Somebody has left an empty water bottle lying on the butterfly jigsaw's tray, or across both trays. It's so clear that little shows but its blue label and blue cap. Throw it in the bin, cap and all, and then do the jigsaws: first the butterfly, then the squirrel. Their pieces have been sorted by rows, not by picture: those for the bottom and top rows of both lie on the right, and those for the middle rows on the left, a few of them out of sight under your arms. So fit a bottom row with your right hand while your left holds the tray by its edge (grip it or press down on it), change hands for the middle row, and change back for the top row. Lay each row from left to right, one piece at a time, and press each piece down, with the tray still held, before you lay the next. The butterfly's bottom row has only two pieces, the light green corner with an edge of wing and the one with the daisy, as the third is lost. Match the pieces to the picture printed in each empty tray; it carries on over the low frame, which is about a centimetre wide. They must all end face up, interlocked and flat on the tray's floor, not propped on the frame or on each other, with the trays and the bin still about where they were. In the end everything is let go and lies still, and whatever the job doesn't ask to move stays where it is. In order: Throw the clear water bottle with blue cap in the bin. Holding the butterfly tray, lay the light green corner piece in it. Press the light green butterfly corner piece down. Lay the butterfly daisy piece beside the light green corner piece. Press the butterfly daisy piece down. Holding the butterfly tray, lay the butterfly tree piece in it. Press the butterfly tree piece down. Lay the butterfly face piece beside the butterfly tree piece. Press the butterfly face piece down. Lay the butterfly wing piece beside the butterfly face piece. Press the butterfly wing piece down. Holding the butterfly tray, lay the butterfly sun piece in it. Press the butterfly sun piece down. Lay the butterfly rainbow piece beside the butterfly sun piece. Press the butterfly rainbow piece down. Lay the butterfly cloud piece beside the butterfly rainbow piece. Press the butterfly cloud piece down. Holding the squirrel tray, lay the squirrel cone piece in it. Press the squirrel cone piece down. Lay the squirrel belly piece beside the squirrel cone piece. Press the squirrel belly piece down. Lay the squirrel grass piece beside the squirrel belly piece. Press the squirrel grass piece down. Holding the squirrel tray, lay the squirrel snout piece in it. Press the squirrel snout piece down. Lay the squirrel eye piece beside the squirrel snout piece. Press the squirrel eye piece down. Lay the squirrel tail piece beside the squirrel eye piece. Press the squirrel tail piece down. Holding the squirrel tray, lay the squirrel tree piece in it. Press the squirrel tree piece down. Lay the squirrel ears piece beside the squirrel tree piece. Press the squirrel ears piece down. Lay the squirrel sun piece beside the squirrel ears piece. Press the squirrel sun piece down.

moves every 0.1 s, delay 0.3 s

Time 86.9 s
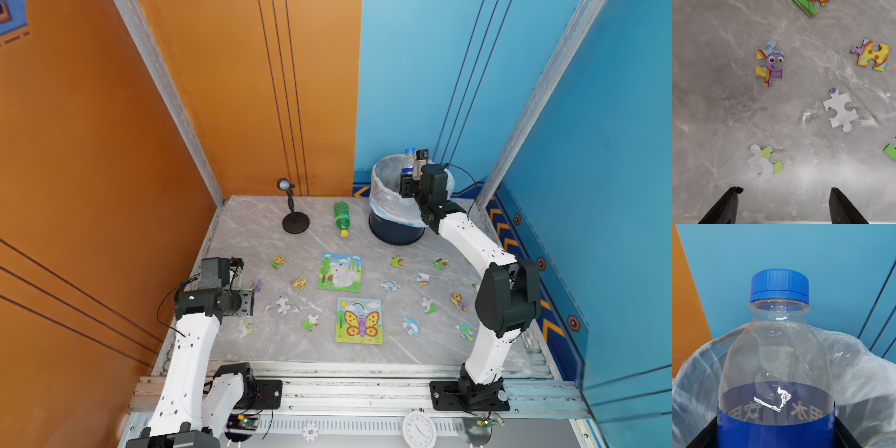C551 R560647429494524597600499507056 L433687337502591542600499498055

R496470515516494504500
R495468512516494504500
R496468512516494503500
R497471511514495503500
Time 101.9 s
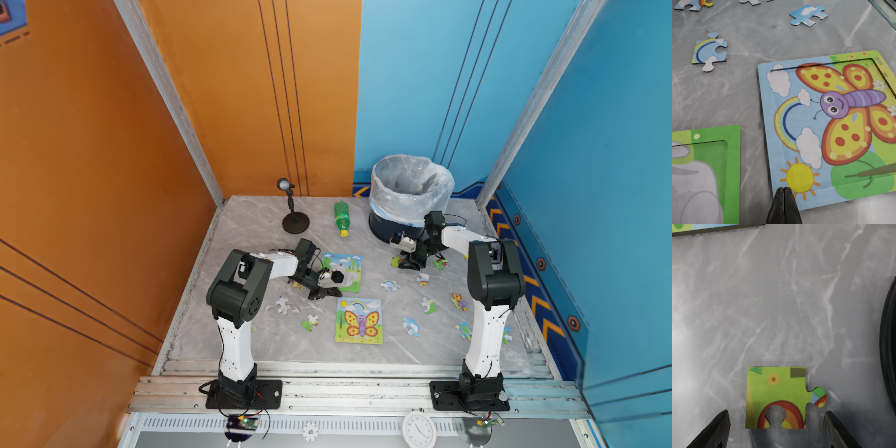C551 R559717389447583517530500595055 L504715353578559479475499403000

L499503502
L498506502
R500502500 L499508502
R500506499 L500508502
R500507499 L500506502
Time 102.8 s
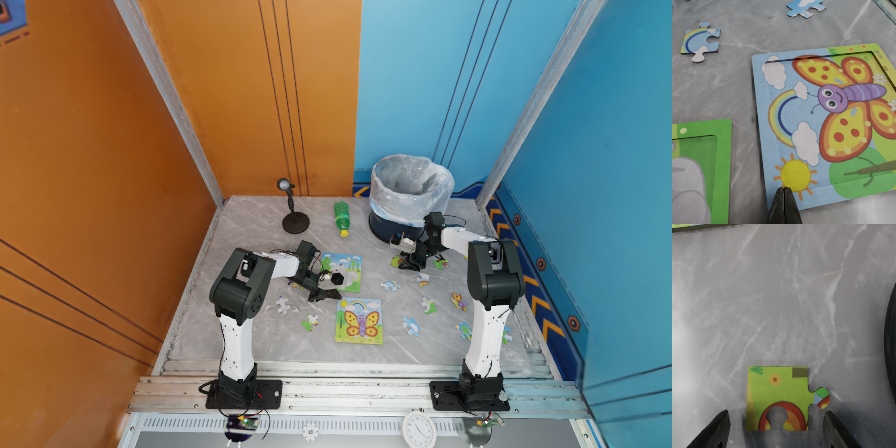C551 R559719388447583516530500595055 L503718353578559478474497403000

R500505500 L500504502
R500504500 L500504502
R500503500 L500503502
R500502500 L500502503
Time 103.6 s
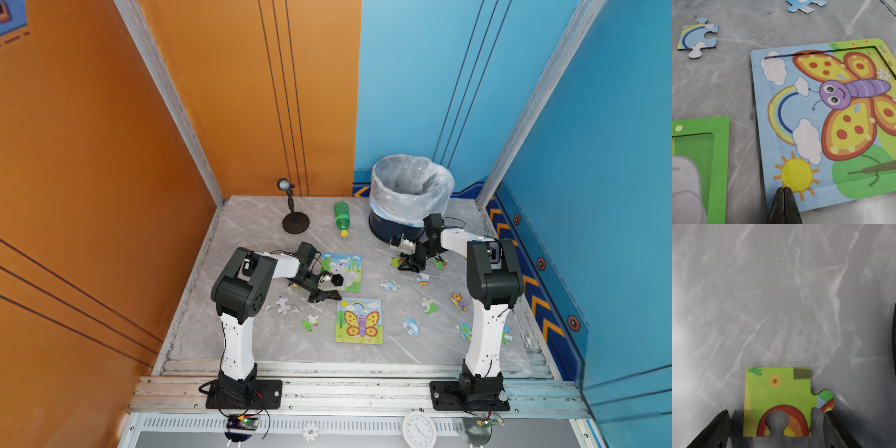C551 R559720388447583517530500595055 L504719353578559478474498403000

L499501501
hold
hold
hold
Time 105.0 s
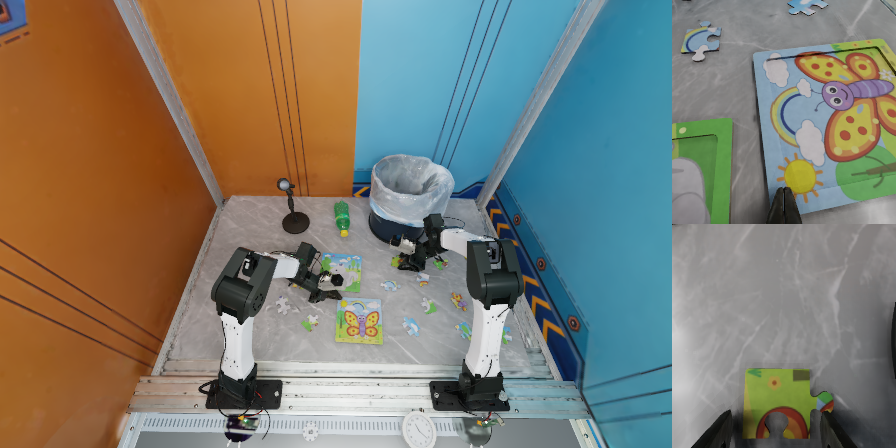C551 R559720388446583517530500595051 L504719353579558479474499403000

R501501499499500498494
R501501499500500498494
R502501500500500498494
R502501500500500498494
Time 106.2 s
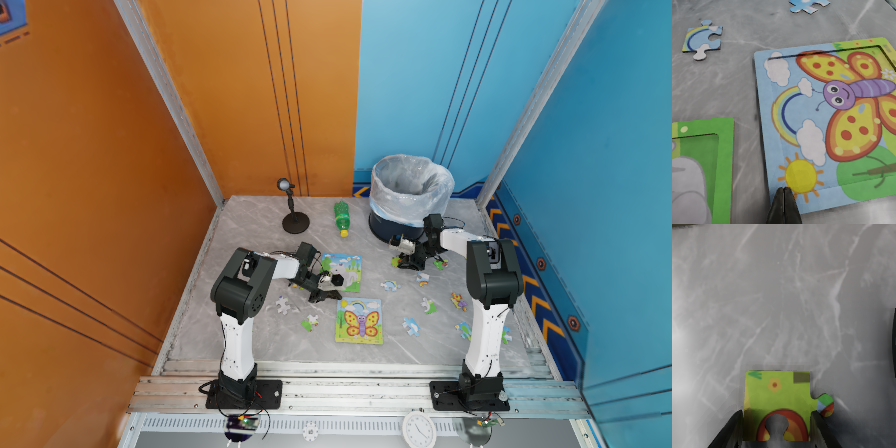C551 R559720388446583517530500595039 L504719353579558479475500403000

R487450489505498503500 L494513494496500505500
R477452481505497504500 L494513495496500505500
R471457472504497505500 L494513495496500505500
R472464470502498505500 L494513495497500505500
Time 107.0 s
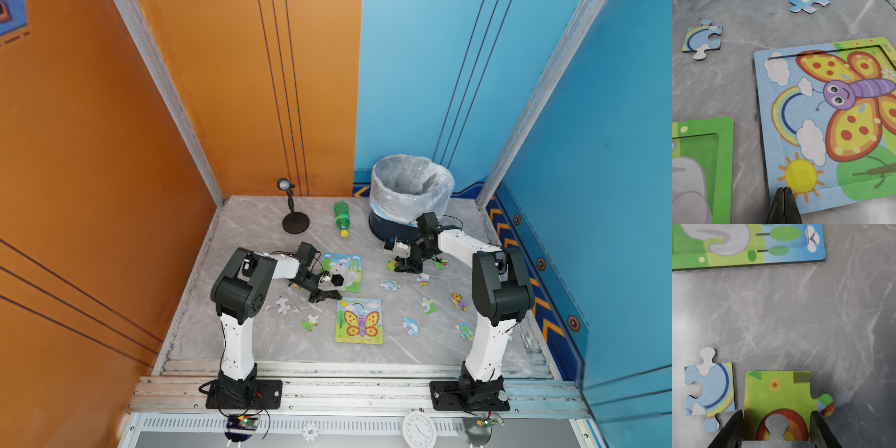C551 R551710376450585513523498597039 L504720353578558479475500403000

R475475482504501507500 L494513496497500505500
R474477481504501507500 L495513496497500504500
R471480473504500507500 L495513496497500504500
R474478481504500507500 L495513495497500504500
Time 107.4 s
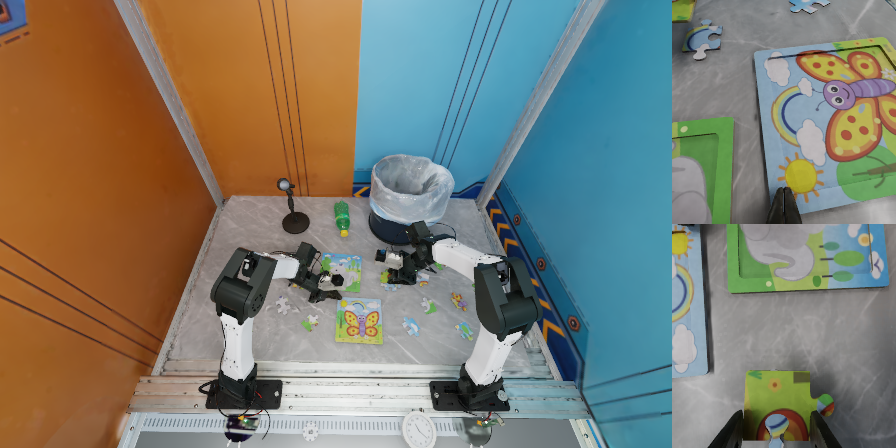C551 R543709366450586509519501598039 L504720353578558479475500403000

R473478482504501507500 L495513496497500504500
R472480482504501507500 L495513496497500504500
R470482475503501507500 L495512496497500504500
R474481481503500508500 L495513496497500504500
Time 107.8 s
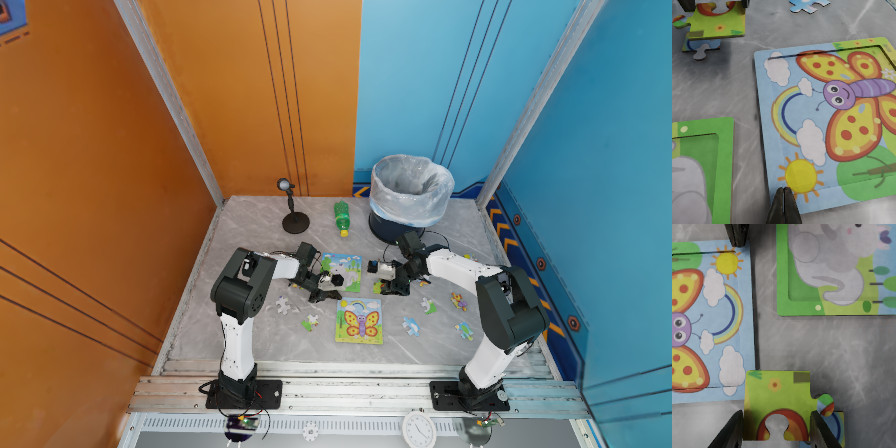C551 R536709356450586507516501599039 L504720353578558479475500403000

R474482482503501508500 L495513496497500504500
R472483481503501508500 L495513496497500504500
R468485475503501508500 L495513496497500504500
R471483481503501508500 L495513496497500504500
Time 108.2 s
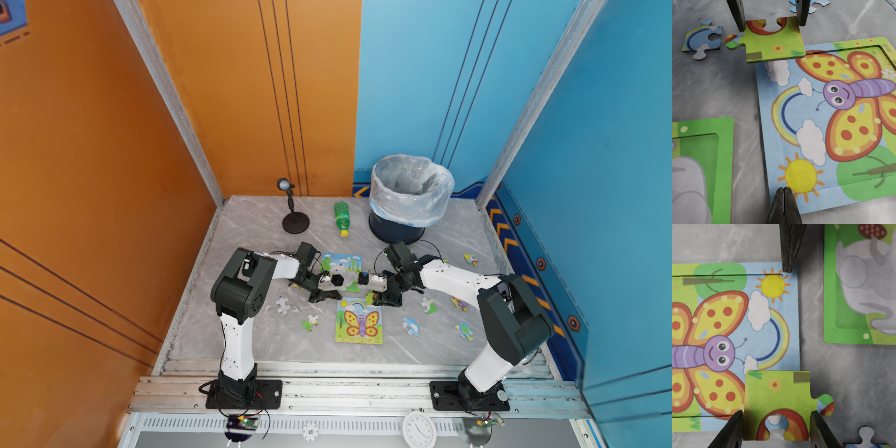C551 R529710347451587505513501599039 L504720353578558479475500403000

R472484483503502509500 L495513496497500504500
R470486482503502509500 L495513496497500504500
R469489478502501509500 L495512496497500504500
R471487482502501509500 L495513496497500504500
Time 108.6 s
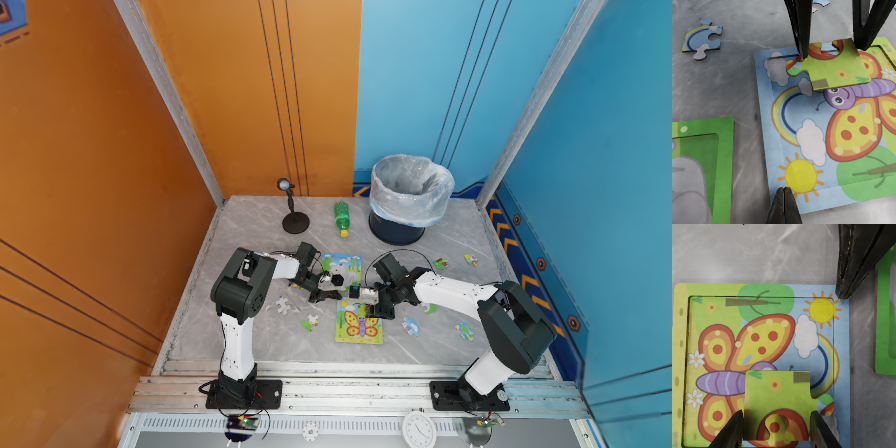C551 R522711338451587503509501600039 L504720353578558479475500403000

R474487489502502510500 L495513496497500504500
R476487492502503510500 L495512496497500504500
R477488492502502510500 L495513496497500504500
R478489492501501509500 L495513496497500504500
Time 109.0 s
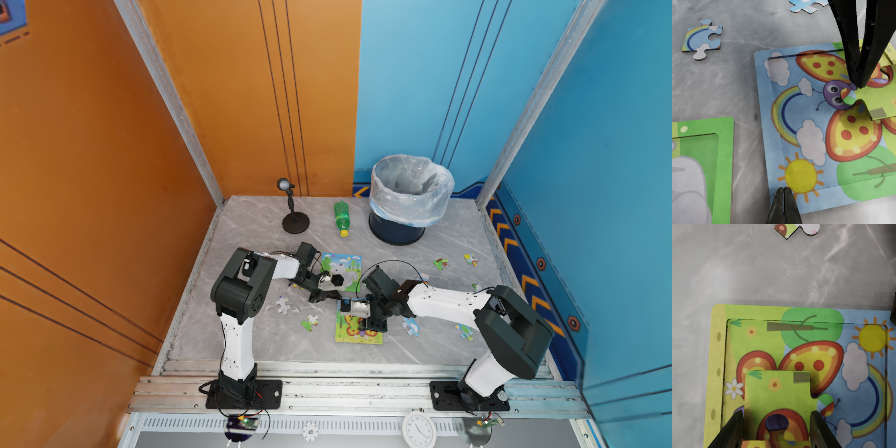C551 R516714329452588502507501600039 L504720353578558479475500403000

R482487498501502509500 L495512496497500504500
R485490501500502509500 L495513496497500504500
R488494501500502508500 L495513496497500504500
R489496500500502507500 L495513496497500504500
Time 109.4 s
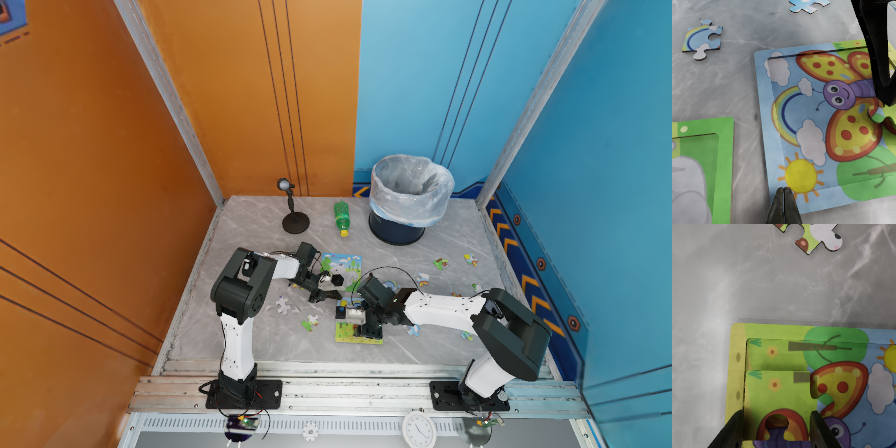C551 R513715326451587504506499600039 L504720353578558479475500403000

R489496500500501507500 L495513496497500504500
R487495501500501508500 L495513496497500504500
R487495502500501508500 L495513496497500504500
R488493501500501508500 L495513496497500504500
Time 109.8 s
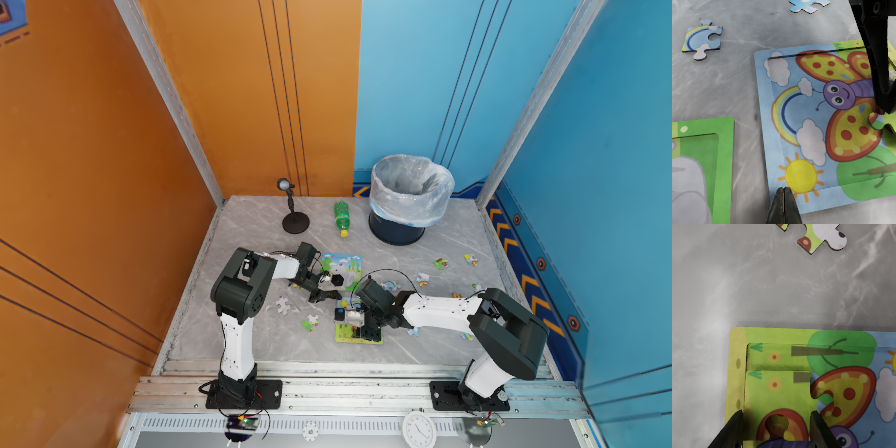C551 R513718325451587504507499600039 L504720353578558479475500403000

R489492501499501508500 L495513496497500504500
R491492500499501507500 L495513496497500504500
R491492500499501506500 L495513495497500504500
R492492499498501506500 L495513496497500504500
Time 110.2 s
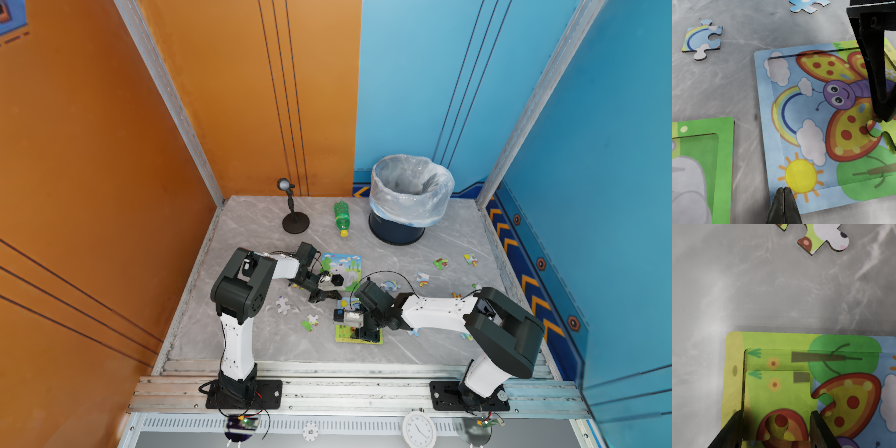C551 R512719326449586505507498600039 L504720353578558479475500403000

R493492499498501506500 L495512496497500504500
R493491499498500506500 L495513496497500504500
R493491499498499505500 L495513496497500504500
R494492499499499504500 L495513496497500504500
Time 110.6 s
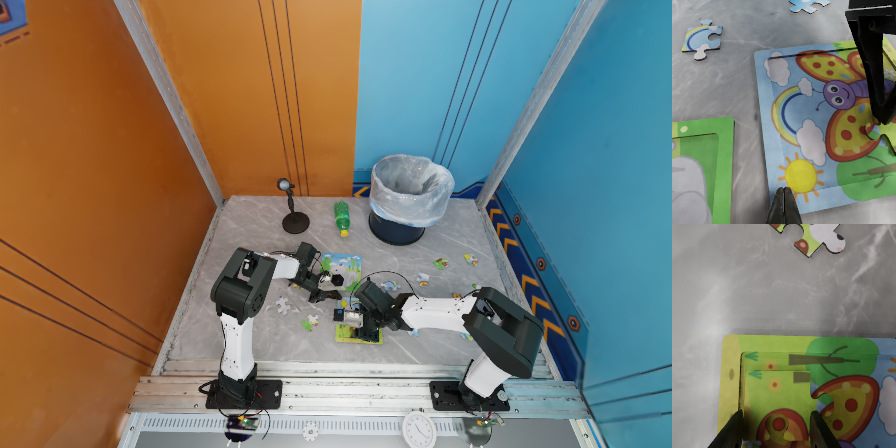C551 R511719326449586506508498600039 L504720353578558479475500403000

R495492499499499503500 L495512496497500504500
R497493501 L495512496497500504500
R498494503 L495512496497500504500
R498494503 L495513496497500504500
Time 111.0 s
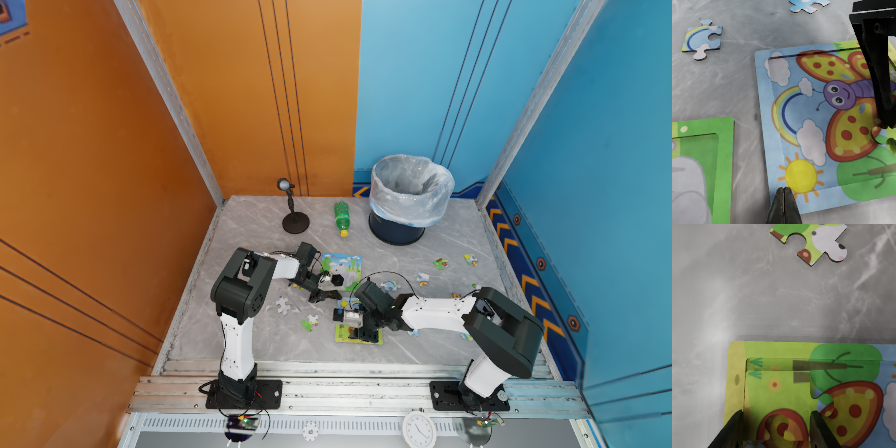C551 R510718325446584504508501600039 L504720353578558479475500403000

R498495503 L495513496497500504500
R498496502 L495512496497500504500
R499498502 L495513496497500504500
R500499502 L495513496497500504500
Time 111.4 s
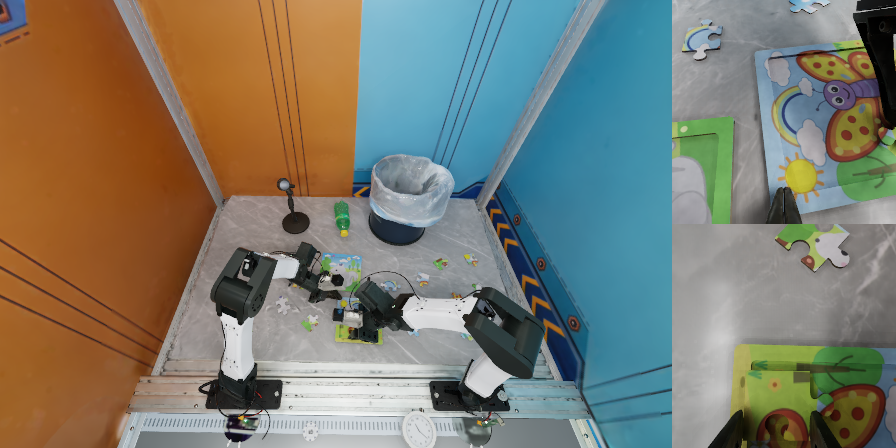C551 R510717325445584503508501600039 L504720353578558479475500403000

L495513496497500504500
L495513496497500504500
L495513496497500504500
R500500502500501500500 L495513496497500504500
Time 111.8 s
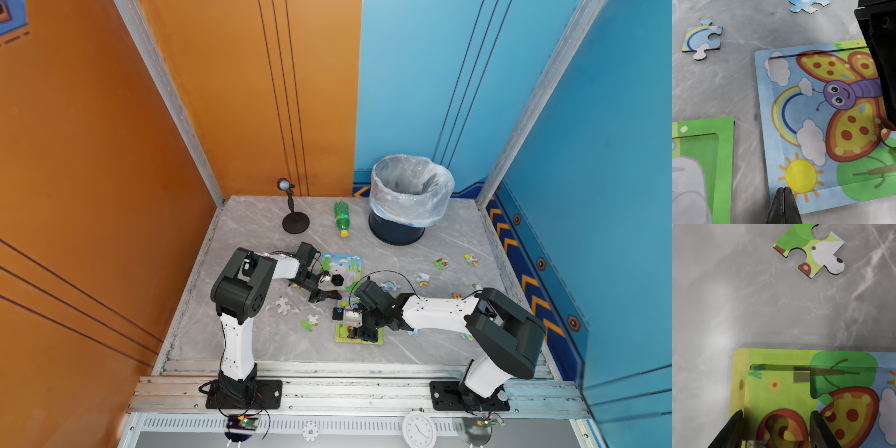C551 R509717325445583504508501600039 L504720353578558479475500403000

R499500503499502500500 L495513496497500504500
R499501502 L495513496497500504500
R500503502 L495512496497500504500
R501506501 L495513496497500504500
R501506500 L495512496497500504500
R501507500 L495513496497500504500
R501507500 L495513496497500504500
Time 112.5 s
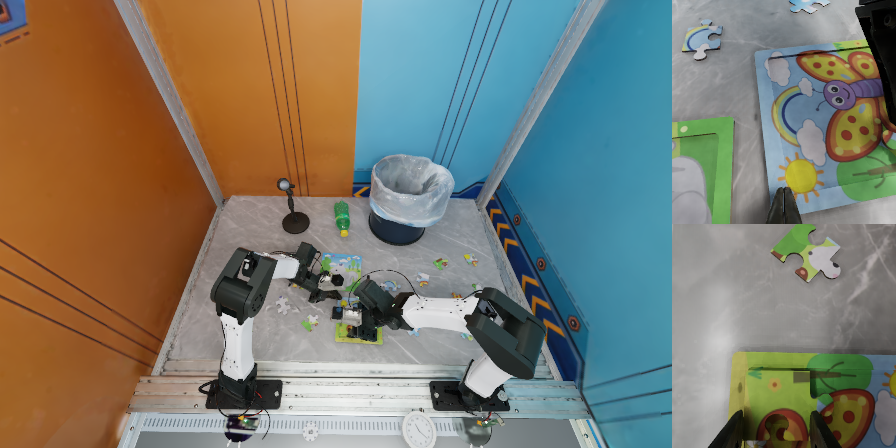C551 R509716326444583504508501600039 L504720353578558479475500403000

R501507501 L495512496497500504500
R501507500 L495513496497500504500
R501508500 L495513496497500504500
R501508500 L495512496497500504500
R502508499 L495512496497500504500
R503506499 L495513496497500504500
R503504499 L495513496497500504500
R503503499 L495512496497500504500
R502502499 L495513496497500504500
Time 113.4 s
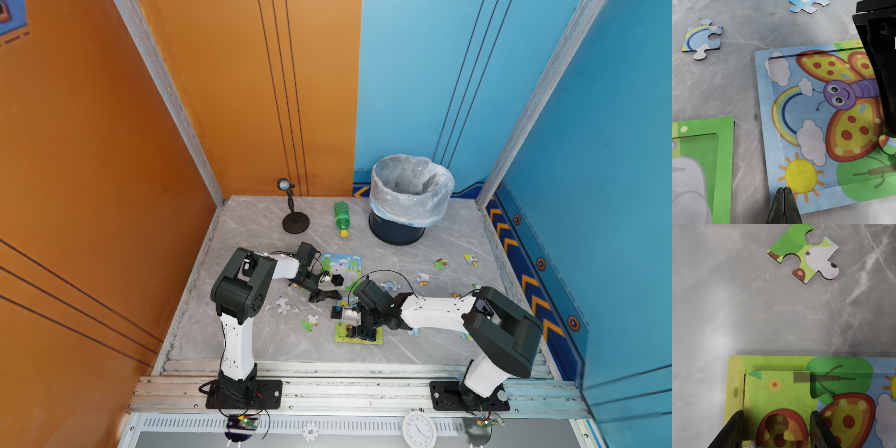C551 R508717326444583504509501600039 L504720353578558479475500403000

R501501500 L495513496497500504500
L495513496497500504500
L495513496497500504500
L495512496497500504500
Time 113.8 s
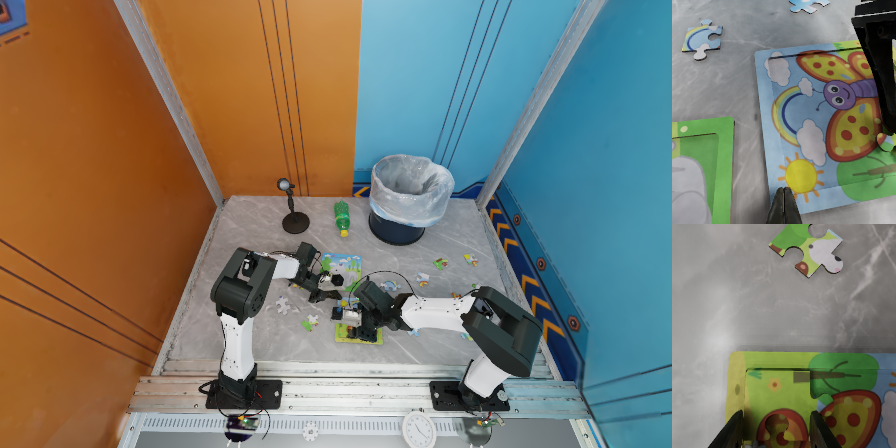C551 R509718325445583504509501600039 L504720353578558479475500403000

L495512496497500504500
L495513496497500504500
R500500500500500500514 L495513496497500504500
R500500500500500500506 L495513496497500504500
L495513496497500504500
L495512496497500504500
L495513496497500504500
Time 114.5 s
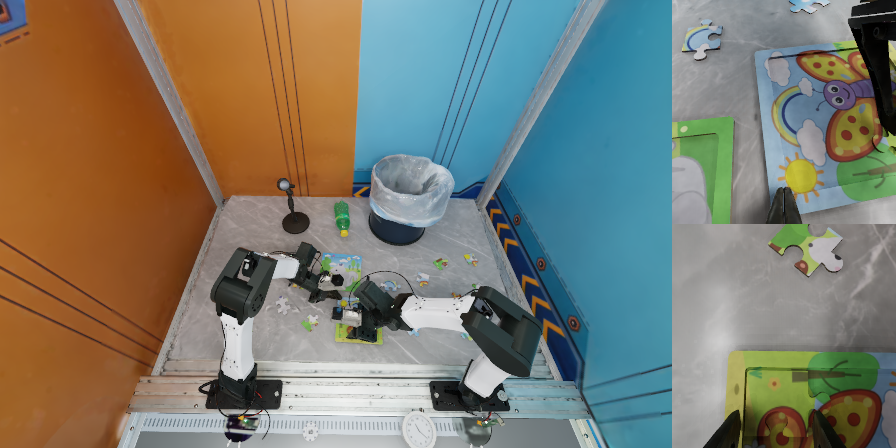C551 R509718326445583504509501600049 L504720353578558479475500403000

L495512496497500504500
L495513496497500504500
R500495500500500496500 L495512496497500504500
R500491500500500492500 L495512496497500504500
R495489500500499484500 L495513496497500504500
R492490498499499478500 L495513496497500504500
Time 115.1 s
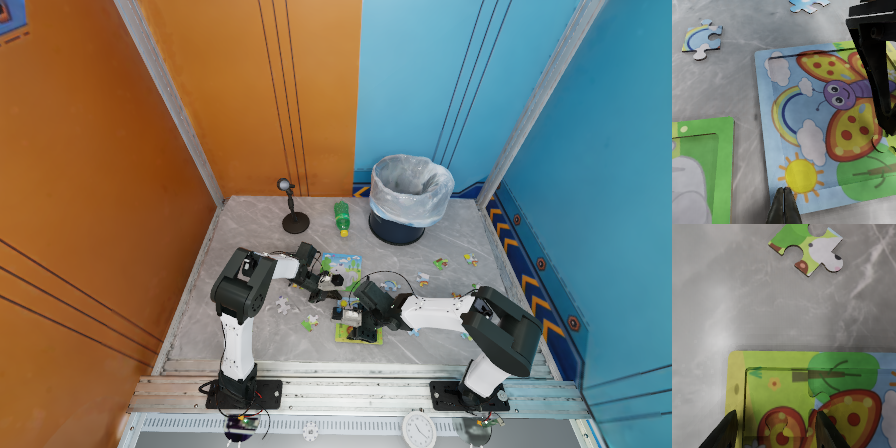C551 R509718326445584504509501600046 L504720353578558479475500403000

R493498493498499472500 L495512496497500504500
R500505490497500469500 L495513496497500504500
R510511490497500475495 L495513496497500504500
R516513490498501482495 L495512496497500504500
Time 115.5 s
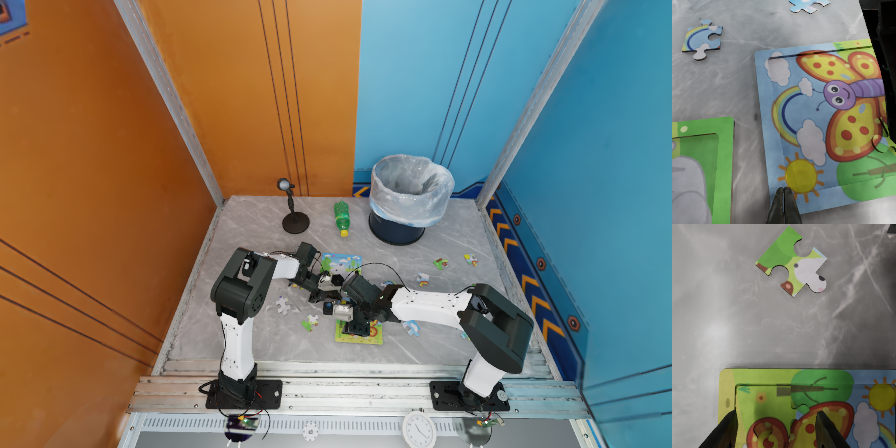C551 R503713328457590505508499600046 L504720353578558479475500403000

R518512491498501489494 L495513496497500504500
R511509493499500493494 L495513496497500504500
R507509494499499495494 L495513496497500504500
R507510493499499496494 L495513496497500504500
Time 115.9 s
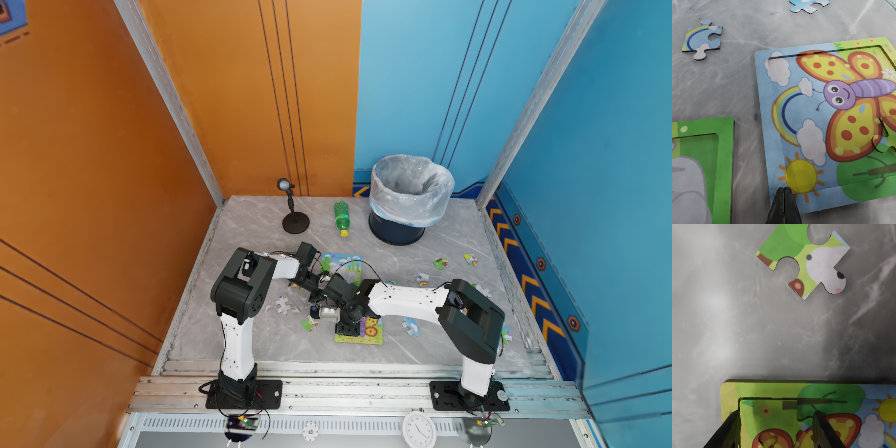C551 R503716327474597504509499600041 L504720353578558479475500403000

R506509493499499497494 L495512496497500504500
R505508493499499497494 L495513496497500504500
R503506494499499498494 L495513496497500504500
R502506495499499498494 L495513496497500504500
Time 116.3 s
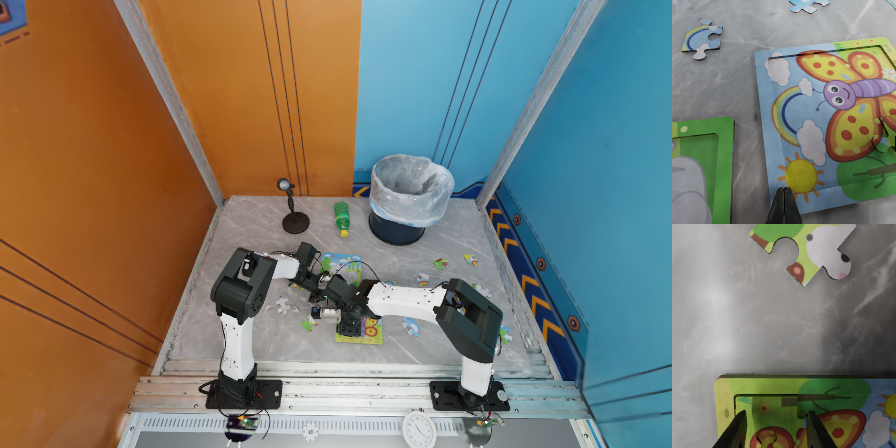C551 R504718327476597503509499600033 L504720353578558479475500403000

R503507494499499498494 L495512496497500504500
R504508493499499497494 L495512496497500504500
R504509493498499496494 L495513496497500504500
R503511493498499495494 L495513496497500504500
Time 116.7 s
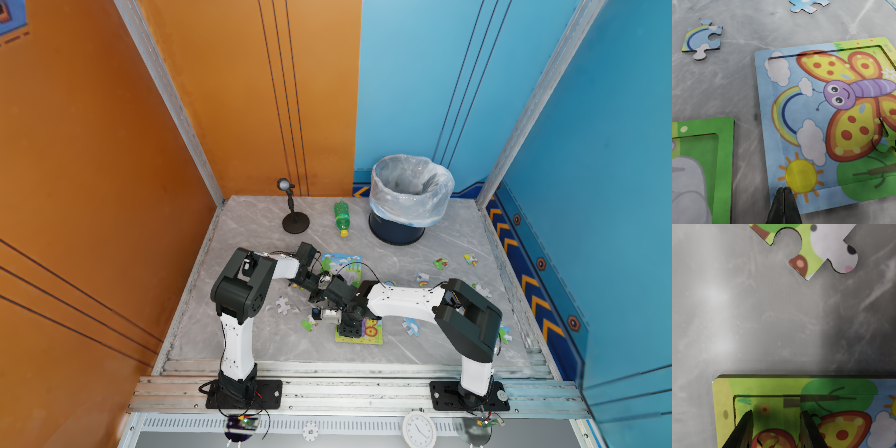C551 R504719327477597503509499600026 L504720353578558479475500403000

R502510493498499496494 L495513496497500504500
R504512492498498495494 L495512496497500504500
R506515491497498494494 L495513496497500504500
R506514492497498494494 L495513496497500504500
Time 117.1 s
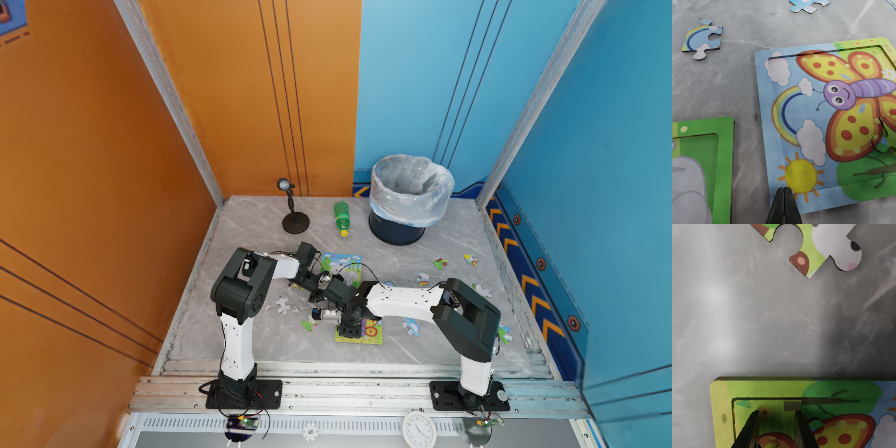C551 R504719327477597503510499600019 L504720353578558479475500403000

R506514492497498494494 L495512496497500504500
R507514492498499495495 L495513496497500504500
R508514492498499495495 L495513495497500504500
R508514491498499495495 L495513496497500504500
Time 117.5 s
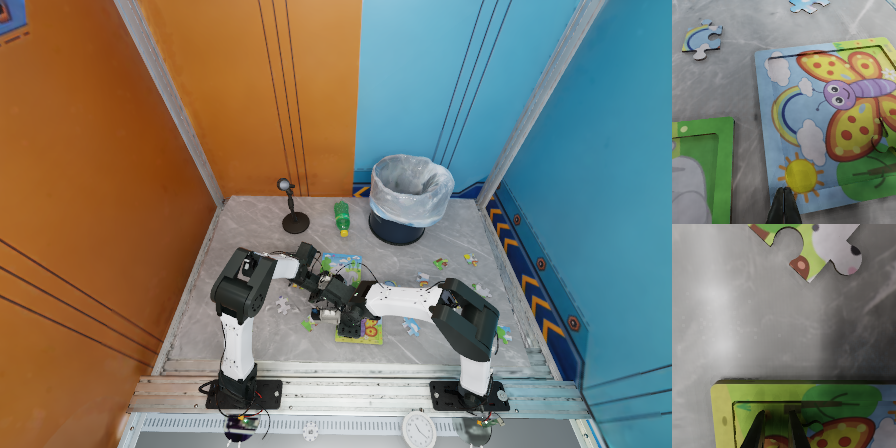C551 R504719327477597503510499600013 L504720353578558479475500403000

R509514491497498494495 L495513496497500504500
R509514492498499494500 L495513496497500504500
R509514492497499494500 L495512496497500504500
R509514492498499494500 L495513495497500504500
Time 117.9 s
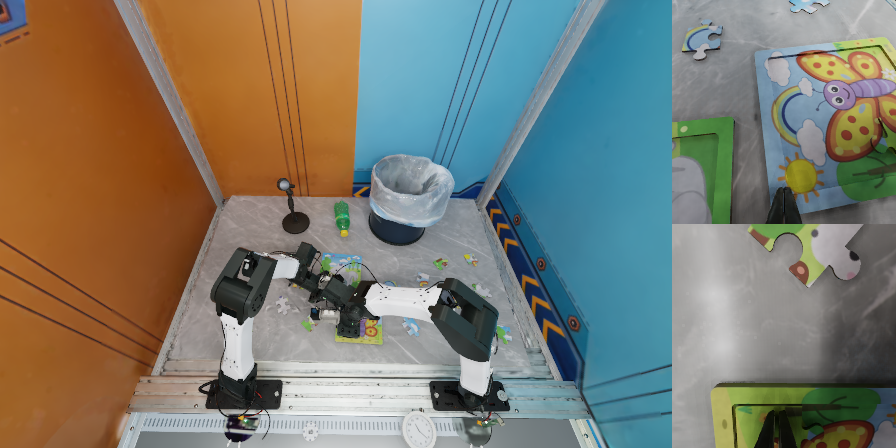C551 R503719327477597503510499600000 L504720353578558479475500403000

R510514492497499494500 L495513496497500504500
R510514492497499494500 L495513496497500504500
R509514491497499494500 L495513496497500504500
R509514492497499494500 L495512496497500504500
R510514492497499494500 L495512496497500504500
R509514492497499494500 L495512496497500504500
R500493499501499501500 L495513496497500504500
R490472506504500508500 L495512496497500504500
R489469507505500508500 L495512496497500504500
R488467506505500509500 L495513496497500504500
R497465507505502509500 L495512496497500504500
R507466508504505508500 L495512496497500504500
R522467510503509507500 L495513496497500504500
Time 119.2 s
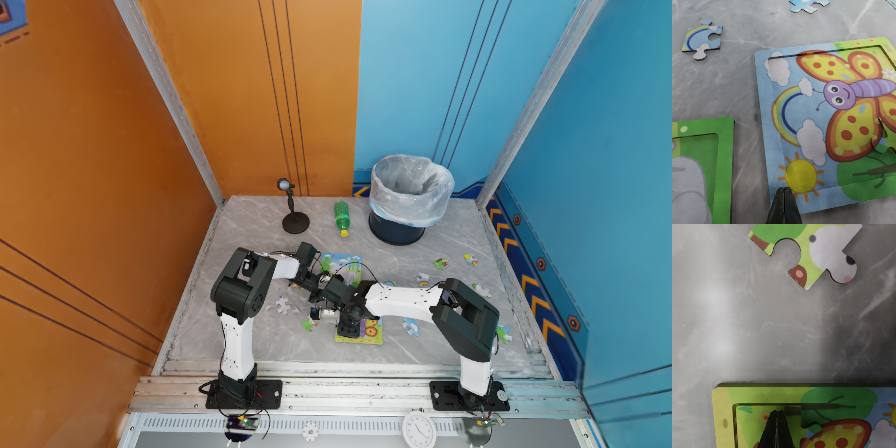C551 R503718328475597504510498600000 L504720353578558479475500403000

R535472511502512505500 L495513496497500504500
R534477509502511504500 L495513495497500504500
R535480507502511504540 L495513496497500504500
R537484507501512504540 L495513496497500504500
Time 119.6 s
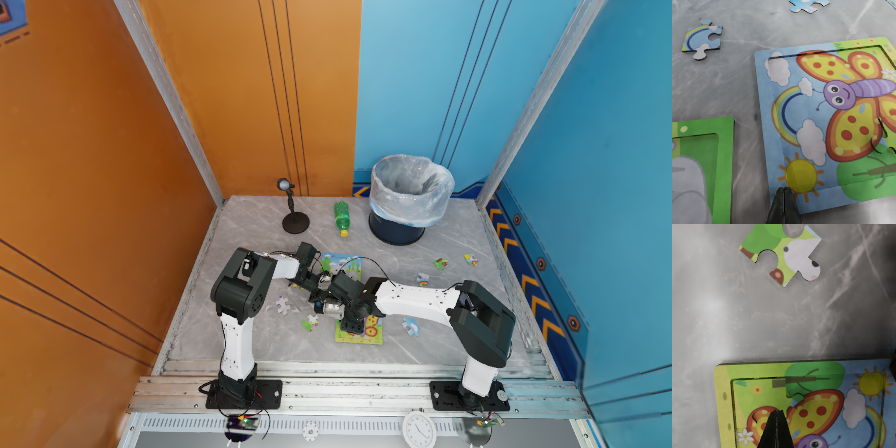C551 R508711330471595508517496598000 L504720353578558479475500403000

R541486508501513503538 L495513496497500504500
R541486510502514504515 L495513496497500504500
R541487508502513504508 L495512496497500504500
R541488507502513504500 L495513495497500504500
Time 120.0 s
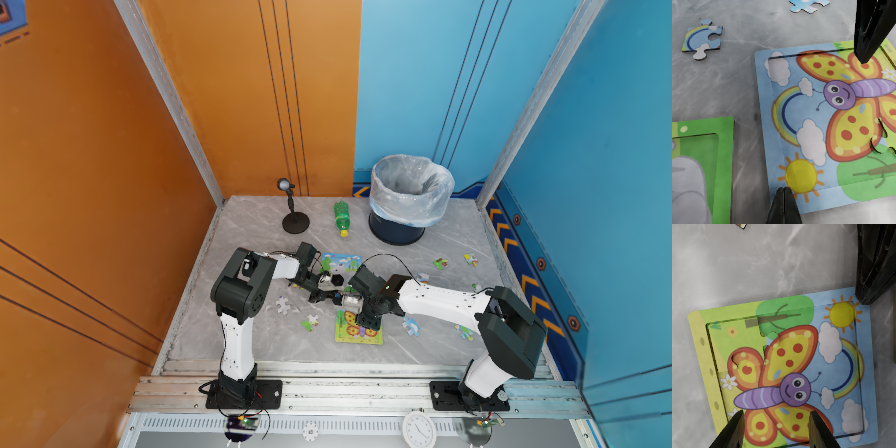C551 R521709333471595513530496595045 L504720353578558479475500403000

R541489508502513504500 L495512496497500504500
R541491508502513504500 L495512496497500504500
R540492507501512504500 L495513496497500504500
R540494505501511504500 L495513496497500504500
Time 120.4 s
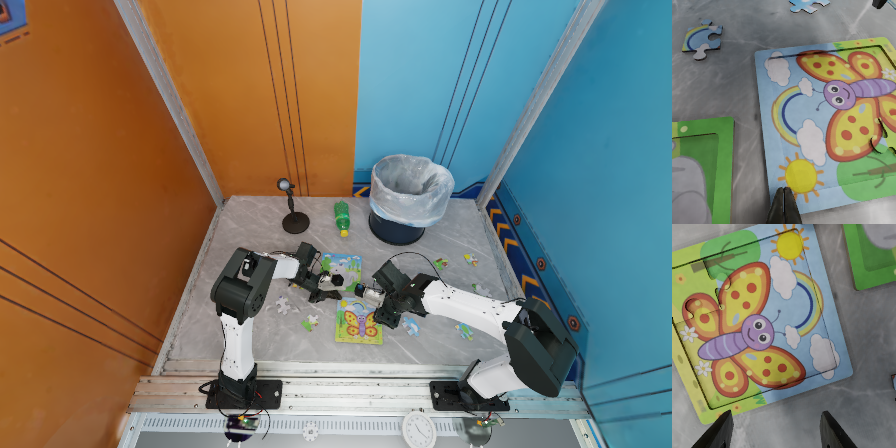C551 R535707336472594518545496589052 L504720353578558479475500403000

R539494505501510504500 L495512496497500504500
R539495504502509504500 L495513496497500504500
R538495504502509504500 L495513496497500504500
R538496503502508504500 L495512496497500504500
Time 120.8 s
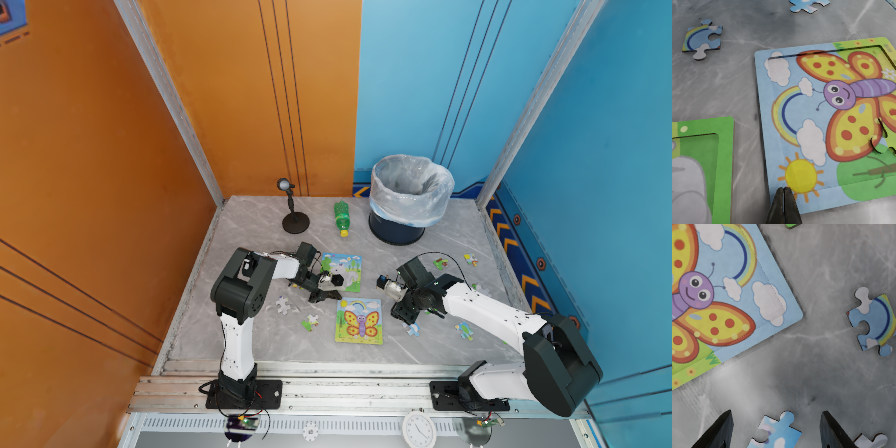C551 R550707339475594524561496579052 L504720353578558479475500403000

R537496504502507504500 L495512496497500504500
R537498504502507503500 L495513496497500504500
R536498504503507503500 L495513496497500504500
R535499504503507503500 L495512496497500504500
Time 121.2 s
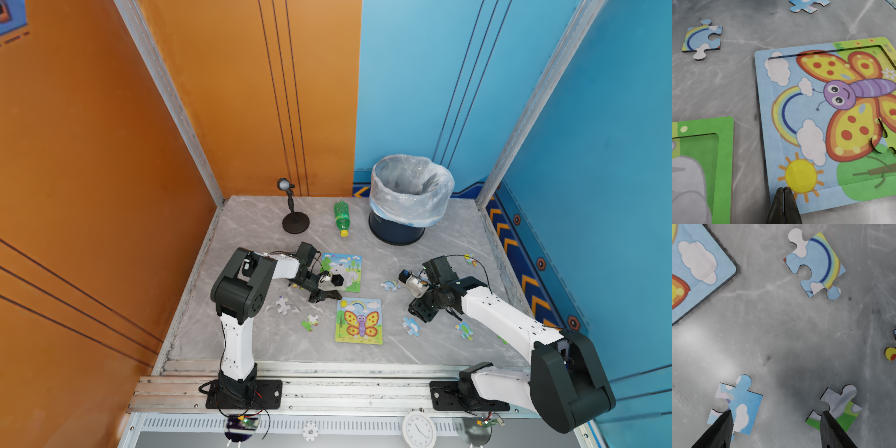C551 R565708342477593528573497568052 L504720353578558479475500403000

R535498505504507504500 L495513496497500504500
R535498508505507504500 L495512496497500504500
R535499509505506503500 L495512496497500504500
R534502510505506503500 L495513496497500504500
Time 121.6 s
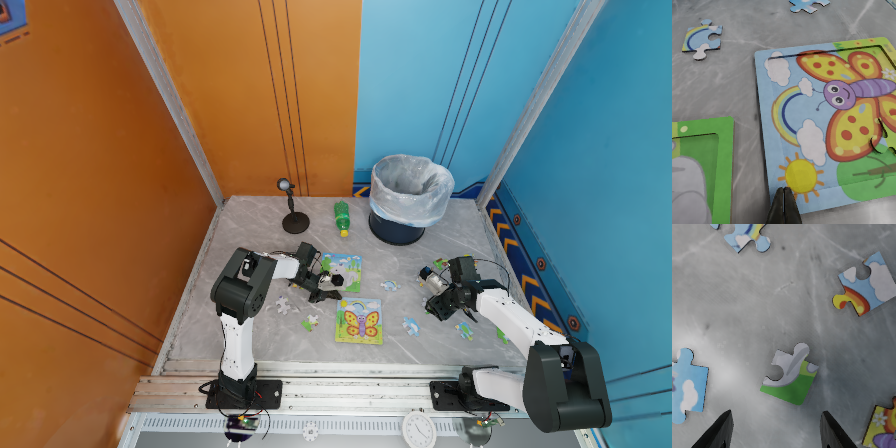C551 R579709343481593531583499556052 L504720353578558479475500403000

R534504510504506503500 L495513496497500504500
R532502511505506502500 L495512496497500504500
R521499510505502502500 L495513496497500504500
R517497511506501501500 L495513496497500504500
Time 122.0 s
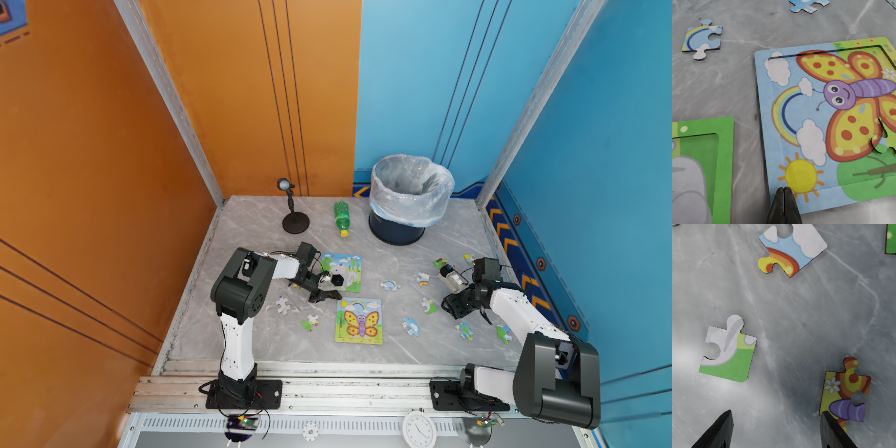C551 R593711345483592534590500543052 L504720353578558479475500403000

R515496512506501501500 L495513496497500504500
R516496512506502501500 L495512496497500504500
R514495512506501501500 L495512496497500504500
R508496512507499500500 L495512496497500504500
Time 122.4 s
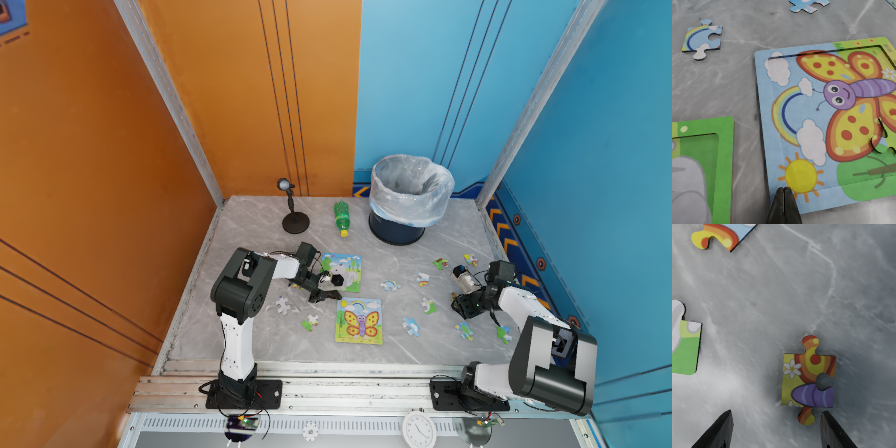C551 R600714345485592535593501536052 L504720353578558479475500403000

R503497512507497500500 L495513496497500504500
R500498510506497500500 L495513496497500504500
R498500507505497501500 L495513496497500504500
R497503504504497501500 L495512496497500504500
